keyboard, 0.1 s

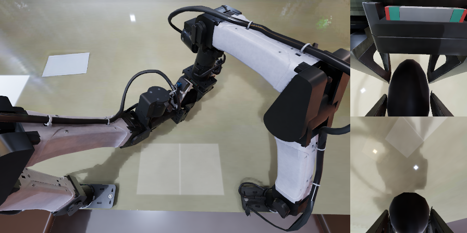R 61 453 294, -15 98 -15, 68 0 -73, 55. L 34 461 269, 65 44 62, 69 0 -72, 56. Camera 555, -1 91 40, 100 1 0

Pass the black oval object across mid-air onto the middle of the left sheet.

R> x8 L> x13
